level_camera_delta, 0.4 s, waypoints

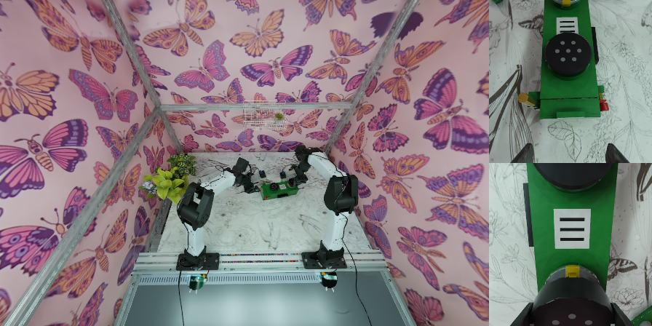R 292 779 511, -16 99 -2, -19 -2 98, 59. L 74 770 471, 69 71 11, 15 0 -99, 56. Camera 889, 0 76 65, 100 0 0

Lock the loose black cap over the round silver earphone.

R499508501499500500459 L500500500500500500501
